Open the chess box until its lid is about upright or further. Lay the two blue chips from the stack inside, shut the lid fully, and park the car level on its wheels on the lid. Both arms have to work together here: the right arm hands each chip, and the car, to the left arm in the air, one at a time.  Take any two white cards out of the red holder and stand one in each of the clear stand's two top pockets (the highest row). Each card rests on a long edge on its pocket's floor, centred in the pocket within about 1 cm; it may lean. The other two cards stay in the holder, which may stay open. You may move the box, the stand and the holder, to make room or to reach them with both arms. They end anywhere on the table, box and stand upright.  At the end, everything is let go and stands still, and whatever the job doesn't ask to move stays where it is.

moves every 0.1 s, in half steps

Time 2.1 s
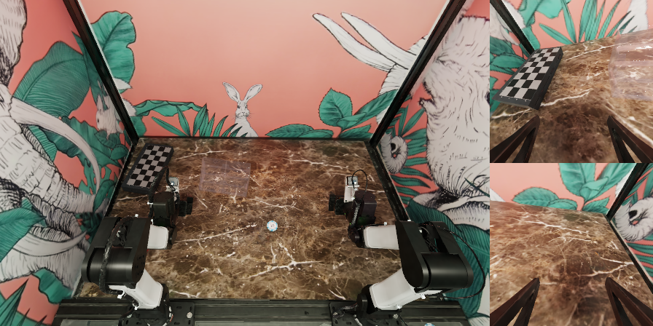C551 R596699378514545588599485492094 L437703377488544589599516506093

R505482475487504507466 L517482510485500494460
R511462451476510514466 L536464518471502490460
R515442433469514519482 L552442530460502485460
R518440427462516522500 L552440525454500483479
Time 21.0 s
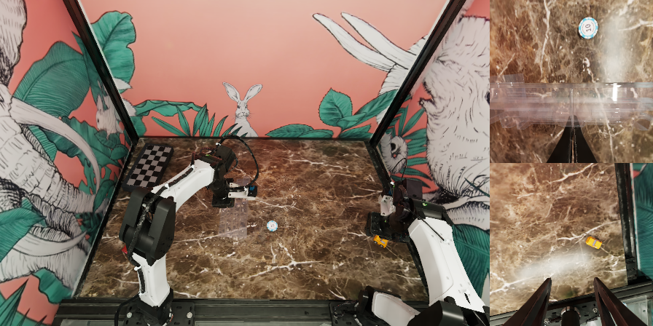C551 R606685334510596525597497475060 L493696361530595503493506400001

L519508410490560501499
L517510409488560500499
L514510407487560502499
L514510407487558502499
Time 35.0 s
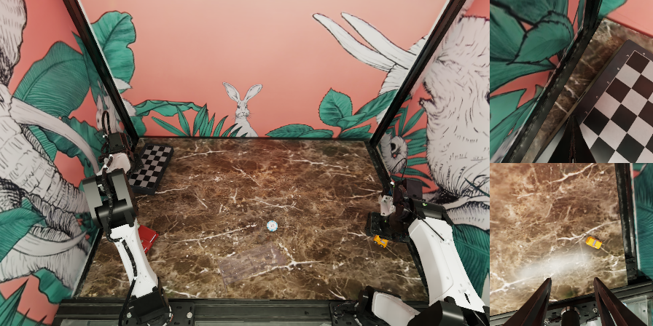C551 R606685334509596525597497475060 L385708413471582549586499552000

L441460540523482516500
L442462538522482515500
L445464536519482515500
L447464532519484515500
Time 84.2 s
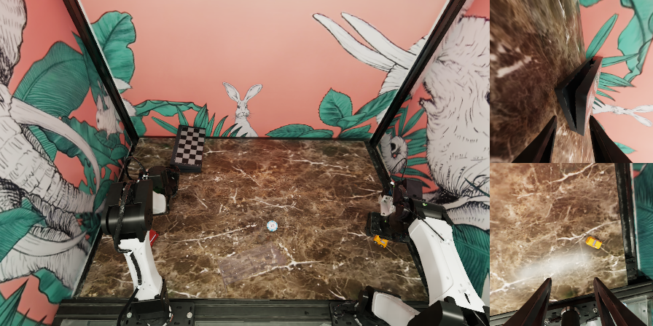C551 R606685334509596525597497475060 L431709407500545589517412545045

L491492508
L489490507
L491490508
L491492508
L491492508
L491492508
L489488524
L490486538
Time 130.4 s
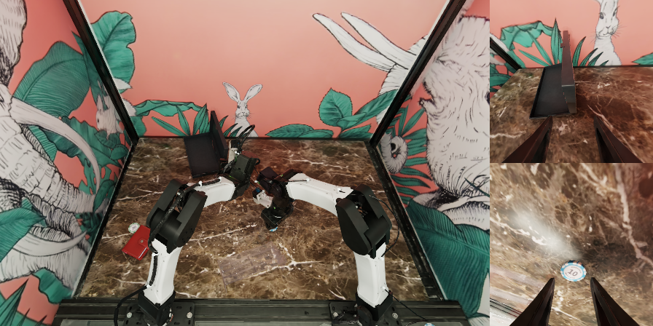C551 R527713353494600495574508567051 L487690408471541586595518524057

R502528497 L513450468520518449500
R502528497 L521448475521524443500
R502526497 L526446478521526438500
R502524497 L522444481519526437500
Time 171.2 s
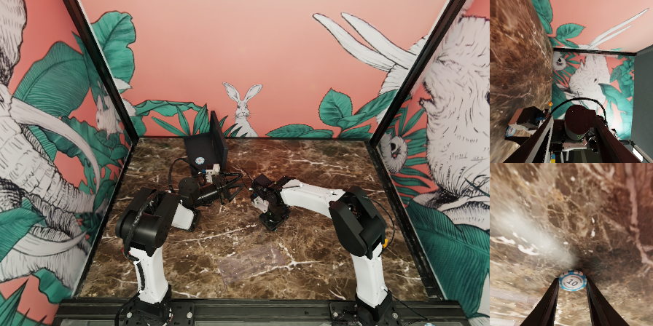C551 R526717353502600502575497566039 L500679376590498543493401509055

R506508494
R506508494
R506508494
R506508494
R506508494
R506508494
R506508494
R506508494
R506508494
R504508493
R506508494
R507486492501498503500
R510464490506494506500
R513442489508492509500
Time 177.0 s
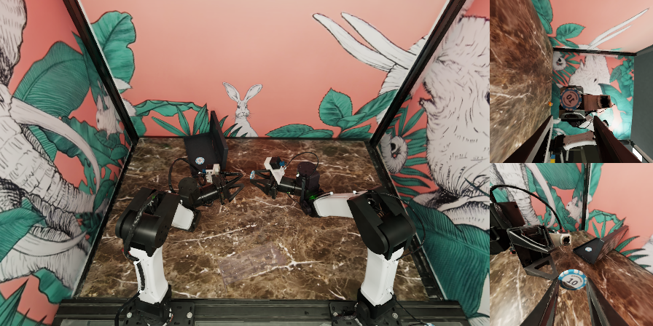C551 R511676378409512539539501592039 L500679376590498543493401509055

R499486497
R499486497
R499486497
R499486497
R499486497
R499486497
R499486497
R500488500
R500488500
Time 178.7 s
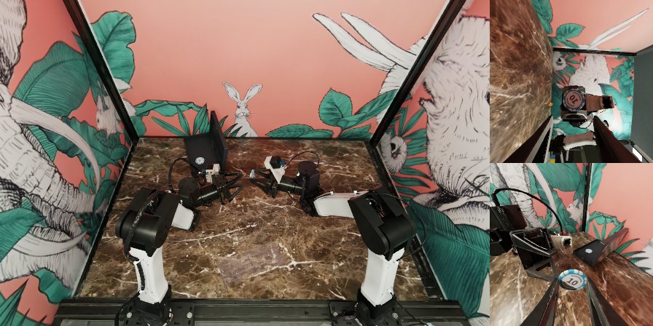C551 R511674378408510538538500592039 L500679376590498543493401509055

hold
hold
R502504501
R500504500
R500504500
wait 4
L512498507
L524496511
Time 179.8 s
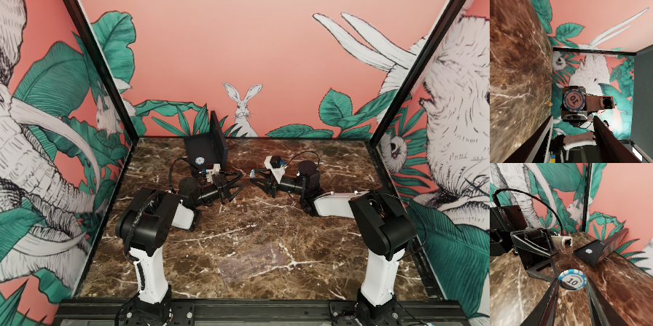C551 R511674378408511538538500592039 L501678376591497542493401508055

L522498510
L521506512
L516512516495496502500
L518514517495496502500
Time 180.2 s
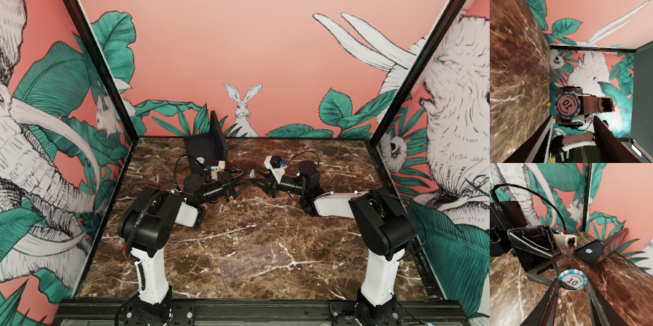C551 R511674378408511538538500592039 L505675376591496540492401507055

L512516516495496502500
L510522515495496502500
L512524516495496502500
L516524516495496502500
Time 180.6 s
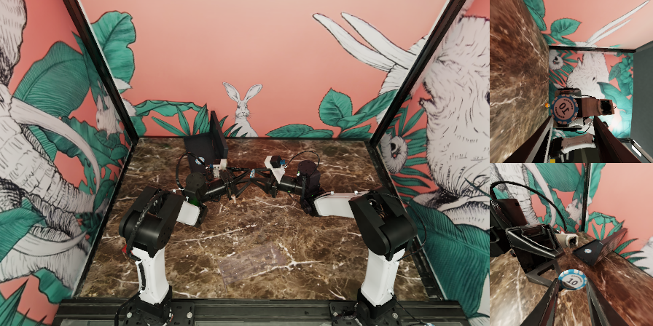C551 R511674379409511539539500592039 L506675378591495541492401507055

L520522518495496502500
R498502495 L519520515495496502500
R497502494 L514518512
R497502494 L508516509
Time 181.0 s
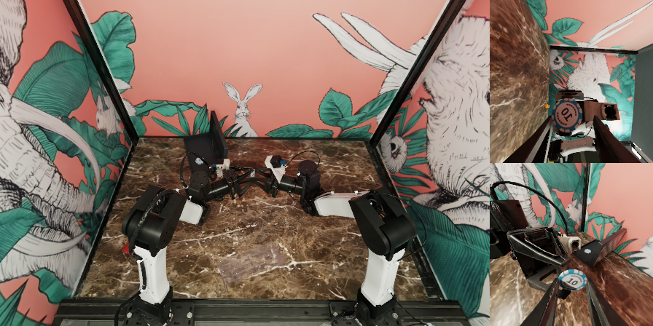C551 R511674378408510539539500592039 L509675378591496541492401508056

R498502496 L501516510499496502495
L500516509499496502495
L500516509499496502494
L500514509500496500494
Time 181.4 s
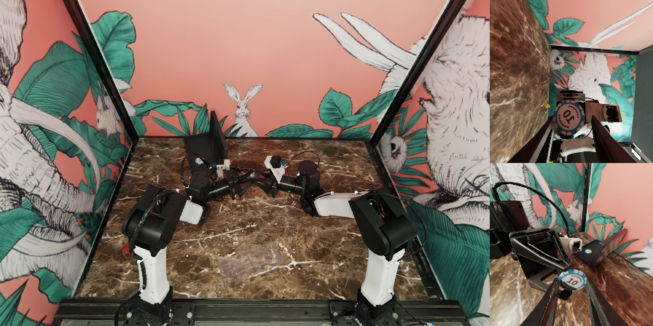C551 R511674378408510539539500592039 L509676378591497541493401510049

L500512509502496501494
R501504498 L500510509502496501494
R501504498 L500510509502496501494
R500506500 L500508509503496499494
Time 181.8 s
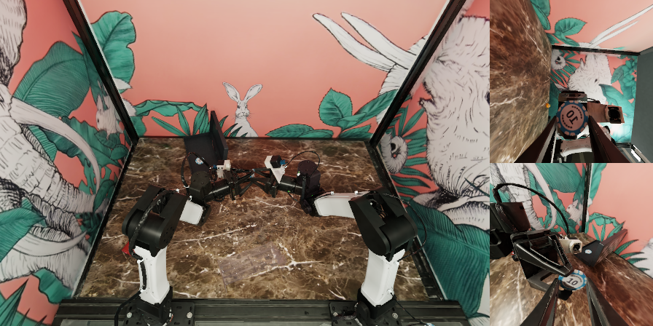C551 R511673378408510538539500592039 L509677378591498541493401511041

R500506500 L500506509504496500494
R500506500 L500506509504496500494
R500508500 L500506509504496500494
R500506500 L500506509504496500495
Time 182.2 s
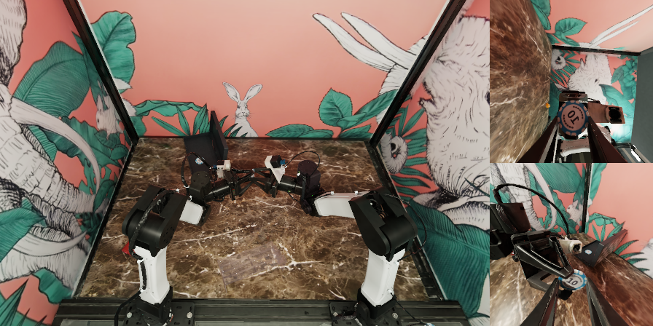C551 R511673378408510538539500592039 L509677378591498541493401511038

R500508500 L500506509504496500495
R500508500 L500506509504496500507
R500506500 L500506509
R500508500 L498504508
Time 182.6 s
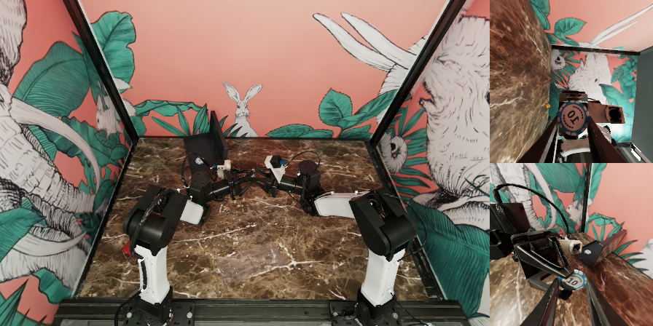C551 R511673378408510539539499592039 L509677379591498541493401510038

R499506497 L498504508
R499506497 L496504507
R499506497 L496504507
R499506497 L496504507
R499506497 L496504507
R499506497 L496502507
R498506496 L497502505
R498504496 L497502505
R498504496 L497502505
R499504497 L497502505
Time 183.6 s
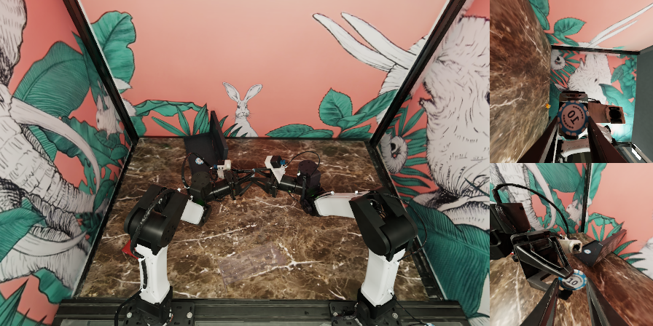C551 R511674378408510539539499592039 L509677379591497541493401510038

R498504496497498501522 L497502505
R498506496497498501522 L497504505
R498504499497500501513
R502504504 L501502494
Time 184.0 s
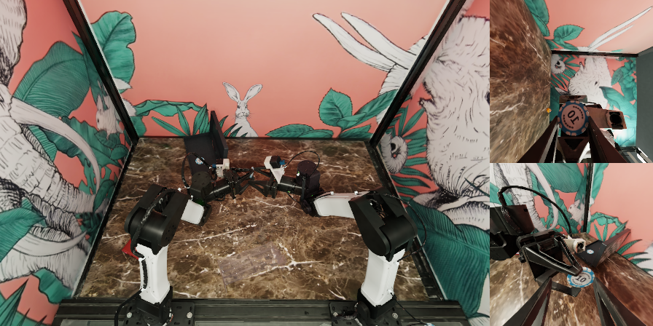C551 R510673377408510537537501593059 L509677381589497545493400507038

R505506507 L501502489497508498500
R505504507 L502502488497508498500
R505506507 L502502488494508499500
R505504507 L505502487494510499500
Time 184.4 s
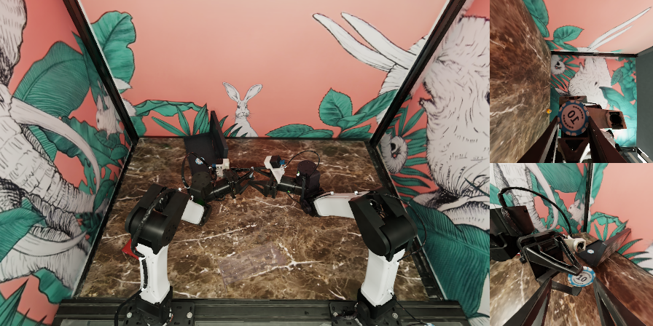C551 R510673377408510537537502593059 L509677381589497546493400506038

R505504507 L505502487494510499500
R505504507 L505502487494510499500
R505504507 L504504484494510499500
R505504507 L504504484494510499500
R505506507 L503504486494508499500
R505506507 L506504485494508499500
R503504506 L503504486494508499500
R503504506 L503504486494508499500
R504504505 L503504486494508499500
R504504505 L503504486494508499500
R504504505 L503504486494508499500
R532502495 L503504486494508499500
R560500483 L503504486494508499500
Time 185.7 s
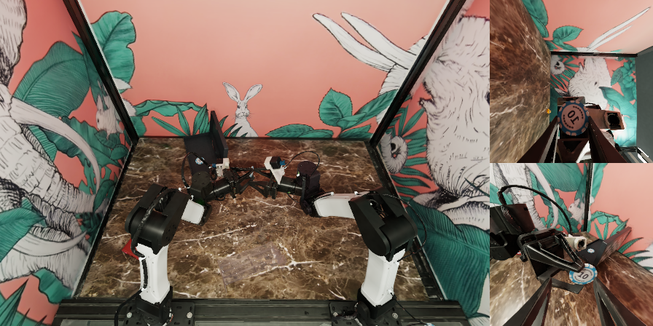C551 R511674377408511537537503593059 L509677381589496546493400506038

R553496484 L503506486494508499500
R563478483506502494495 L503504486494508499500
R566476477504500489495 L502504488494506499500
R557488472501498487494 L501504489496506500500
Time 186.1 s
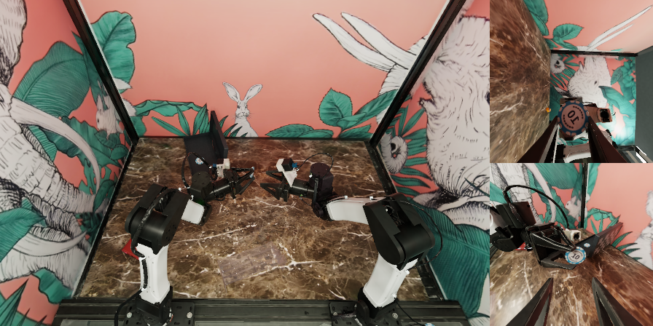C551 R522673374409514540540502591055 L509677381590496544493401507038

R562502471494500478494 L488508498500498512500
R569522468485500469494 L475512504507492525500
R560528467483500470500 L471512507506490526500
R568530465480502466500 L463506509512486532500
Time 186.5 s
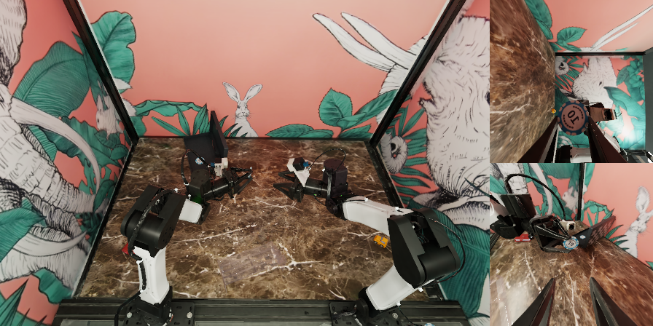C551 R532672371413526542543500590049 L507678382589502546501400504038

R573534461478502462500 L456510512513482537500
R562528468482502467500 L462516511509484533500
R570518470483502465500 L456520512510482535500
R576520467480504461500 L455524514511480538500
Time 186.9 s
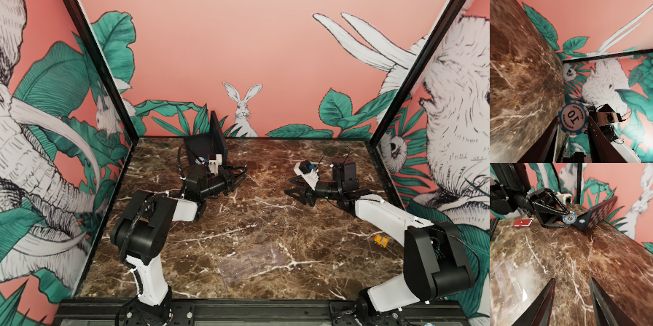C551 R540675368418541540545501590049 L503678384585510552513401498038

R565518470482502467500 L460520510509482533500
R573518465483504465500 L456514512512480536500
R577522461480504461500 L453514515512480539500
R566518464483504465500 L456512512511482534500
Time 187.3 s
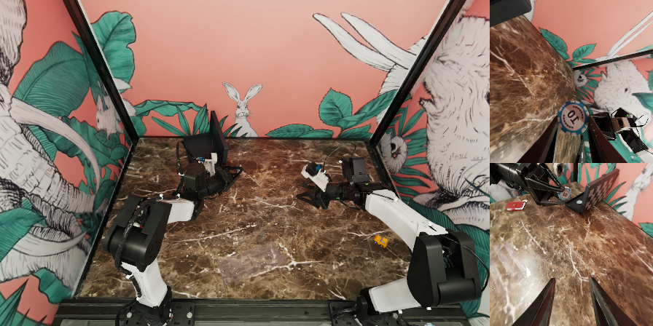C551 R551677364429559538548501588049 L497680386576521561532405493038

R575514464484504463500 L453510515513482535500
R580516460480504461500 L452510516515480538500
R568512465484502468500 L458506513514482533500
R574514463483502465500 L456502517515482534500
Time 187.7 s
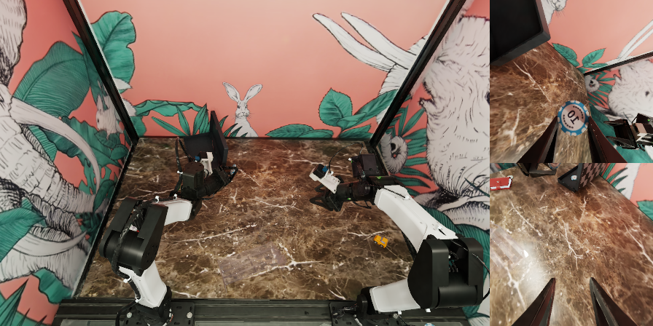C551 R560679362440571536551500586049 L492683388568528568545411491038

R579516457479502463500 L454502520516480537500
R569512463482502467500 L458500518514482533500
R576514463480502466500 L453500522510482535500
R579520457476502466500 L449500526505484540500
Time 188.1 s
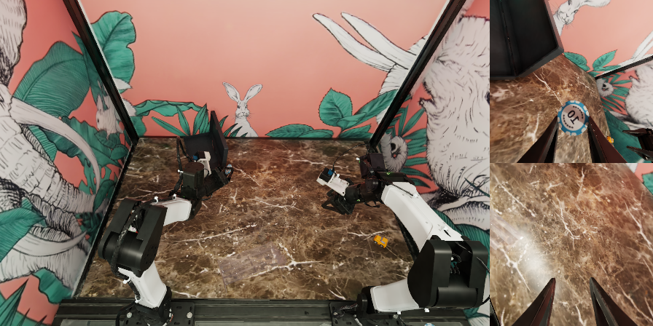C551 R570681358453582532553498585049 L488685390558534574559420491038

R571520460478502469500 L451498525503486536500
R578524459475502467500 L448504528497488537500
R580530456470502467500 L449516526491488541500
R574526462473502471500 L452518524490490538500
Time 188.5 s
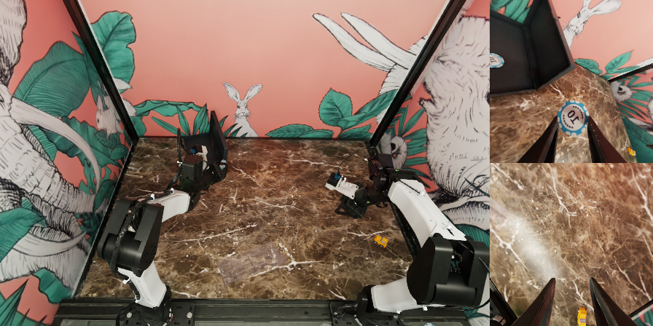C551 R582685354469592524556497583049 L481685397545543578574433494038

R578528459472502468500 L450532523486488541500
R579528457470500467500 L448550523483488543500
R573524461473500471500 L451554518480488539500
R578526459472502468500 L447552521479488541500
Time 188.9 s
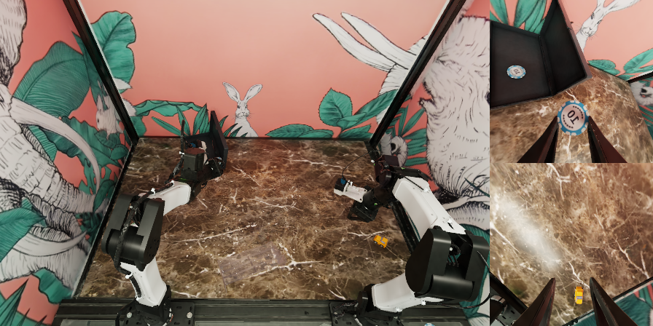C551 R593689351483597515558497581049 L476688401533553578585447500038

R582526457470502467500 L444548521481488542500
R575522460473502471500 L450542520483488539500
R579522457471502470500 L445544520482488540500
R582522457470502467500 L444546519480486544500
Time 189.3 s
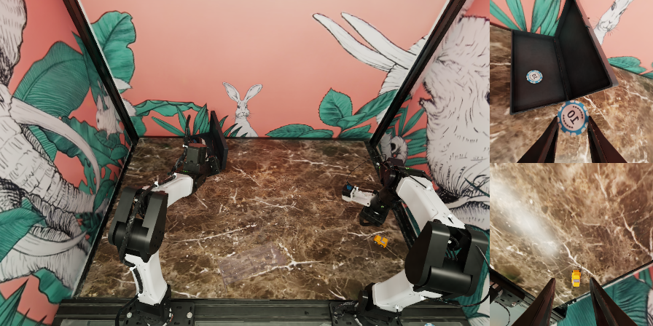C551 R604693347499600506560496580049 L471692407519562576592462507038

R574520459473502471500 L446540518483488539500
R577524456469502469500 L442542518481486542500
R581528454468502468500 L439546518479486545500
R567526459470502472500 L445540515482488540500
